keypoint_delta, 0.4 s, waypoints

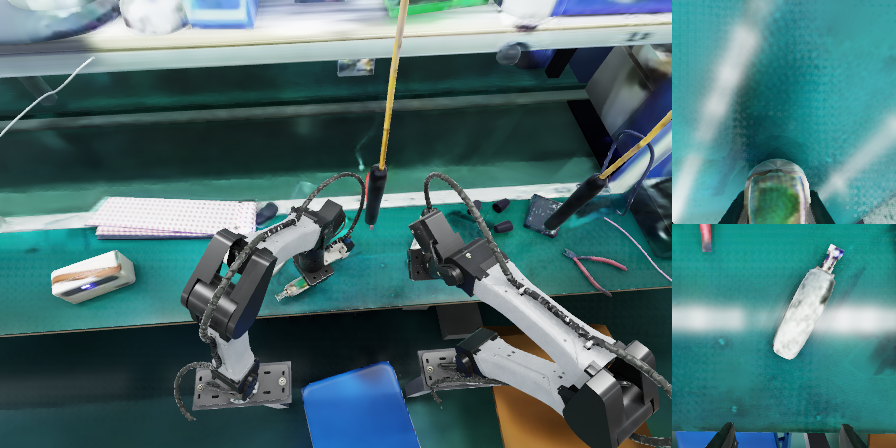R 199 774 320, -2 91 41, 100 -1 7, 58. L -64 871 319, -6 100 -7, 56 -3 -83, 32. Camera 895, 0 88 48, 100 0 0

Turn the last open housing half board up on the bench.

R500500500502498502493500501 L499504510505502518510499510
